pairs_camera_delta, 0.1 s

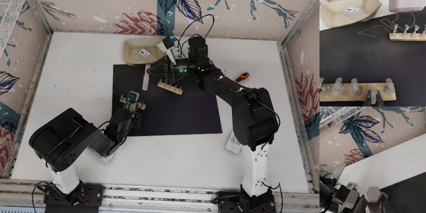R -36 -134 834, -99 8 6, 0 -63 77, 19. L -97 -2 944, 30 -57 76, 94 33 -12, 5. Camera 891, 2 -42 -91

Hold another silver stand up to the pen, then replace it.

R: position x=+0 y=+0 z=+0 grip=-13 | L: position x=+4 y=-5 z=+8 rotation rx=+1.5 ry=+0.7 rz=-0.7 grip=-3
